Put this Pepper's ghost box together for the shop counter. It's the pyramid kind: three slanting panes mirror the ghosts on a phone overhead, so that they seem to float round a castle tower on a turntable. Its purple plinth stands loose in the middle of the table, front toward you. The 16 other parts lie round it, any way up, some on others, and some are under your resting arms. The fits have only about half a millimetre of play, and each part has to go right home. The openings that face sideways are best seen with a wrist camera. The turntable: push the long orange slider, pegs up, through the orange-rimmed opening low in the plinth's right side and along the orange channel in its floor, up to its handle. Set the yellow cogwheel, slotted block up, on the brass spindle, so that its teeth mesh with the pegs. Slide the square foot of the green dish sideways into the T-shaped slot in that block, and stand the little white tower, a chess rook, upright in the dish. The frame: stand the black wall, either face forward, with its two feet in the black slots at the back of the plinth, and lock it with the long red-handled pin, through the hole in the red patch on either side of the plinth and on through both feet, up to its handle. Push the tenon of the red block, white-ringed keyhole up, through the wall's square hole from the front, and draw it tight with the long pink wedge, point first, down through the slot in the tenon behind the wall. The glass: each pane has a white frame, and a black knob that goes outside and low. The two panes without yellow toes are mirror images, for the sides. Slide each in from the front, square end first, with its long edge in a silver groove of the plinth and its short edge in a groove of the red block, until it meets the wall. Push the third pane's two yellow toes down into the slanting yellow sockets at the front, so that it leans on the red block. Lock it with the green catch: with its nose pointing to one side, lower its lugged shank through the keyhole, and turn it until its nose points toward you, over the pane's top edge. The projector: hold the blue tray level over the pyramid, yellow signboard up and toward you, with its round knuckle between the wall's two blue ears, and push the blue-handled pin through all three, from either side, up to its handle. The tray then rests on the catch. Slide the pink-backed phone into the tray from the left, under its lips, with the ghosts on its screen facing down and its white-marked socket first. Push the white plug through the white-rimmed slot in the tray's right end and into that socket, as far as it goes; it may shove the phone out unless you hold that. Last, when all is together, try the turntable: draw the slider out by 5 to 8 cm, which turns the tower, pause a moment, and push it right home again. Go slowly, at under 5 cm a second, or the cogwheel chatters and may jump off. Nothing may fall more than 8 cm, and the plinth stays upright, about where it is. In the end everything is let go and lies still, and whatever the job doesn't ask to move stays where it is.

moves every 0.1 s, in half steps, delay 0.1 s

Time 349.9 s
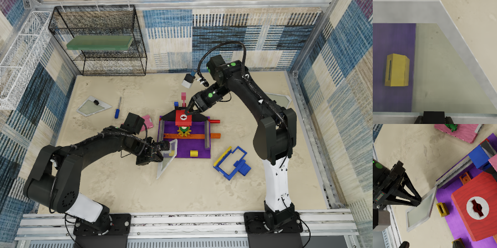C559 R498677371427566480540564565035 L472711338559580498499499400016

L502494500
L502494502
L504494504506500498490
L504494506506500498490
L503494508506500498490
L503494512506500498490
L505494516
L505494518
L504494522
L504496522506502498490
L504496522508502499490
